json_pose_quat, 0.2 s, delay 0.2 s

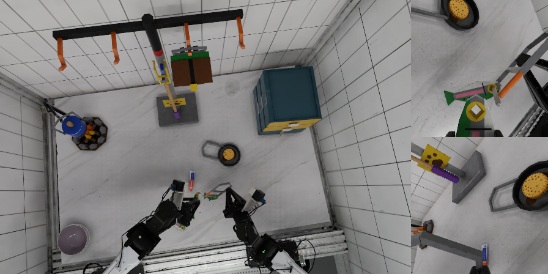R 266 -163 139, 90 25 -35, -13 -63 -77, 4. L 246 -32 167, 28 -70 -66, -41 -70 58, 27. Camera 283 -74 1164, 19 -3 -98, -14 -99 0
{"right": {"position": [0.266, -0.163, 0.139], "rotation": [0.327, -0.774, 0.280, -0.465], "gripper": 0.004}, "left": {"position": [0.246, -0.032, 0.167], "rotation": [0.356, 0.898, -0.145, 0.213], "gripper": 0.027}}

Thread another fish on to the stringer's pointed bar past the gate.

{"right": {"rotation": [0.327, -0.774, 0.279, -0.464], "gripper": 0.000}, "left": {"position": [0.245, -0.037, 0.186], "rotation": [0.377, 0.885, -0.146, 0.229], "gripper": 0.017}}
